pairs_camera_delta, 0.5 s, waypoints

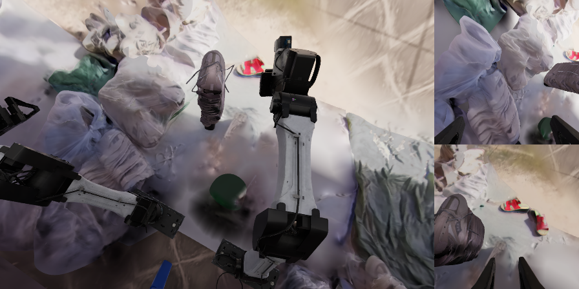R 166 -209 642, -2 -56 83, 100 -2 1, 27. L -546 -79 600, 13 -28 95, 89 -39 -23, 95. Camera 1034, 0 -33 -94

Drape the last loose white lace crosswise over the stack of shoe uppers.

done
